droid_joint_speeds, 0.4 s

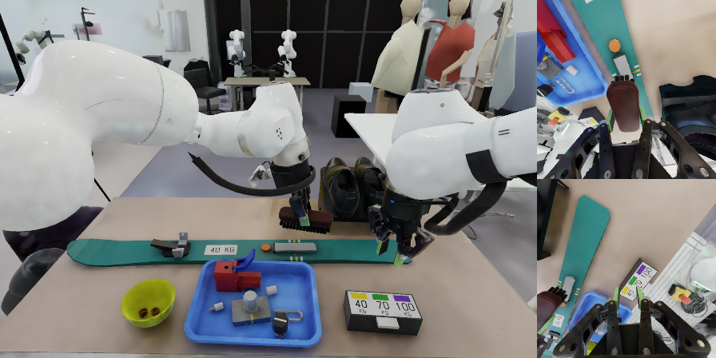R joints 23 -22 -1 -145 -1 124 84, 385 -254 151, 1 0 -100, -85 -53 0, 32. L joints -39 28 0 -86 -13 122 -109, 540 -90 141, -3 -26 -97, 98 -21 3, 49. Camera -99 1 590, 88 1 -47, 1 -100 0

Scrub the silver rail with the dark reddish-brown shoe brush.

[0.00, 0.00, 0.00, 0.00, 0.00, 0.00, 0.00, 0.61, 0.20, -0.56, -0.02, -0.59, 0.04, -0.16, 0.84, 0.90]
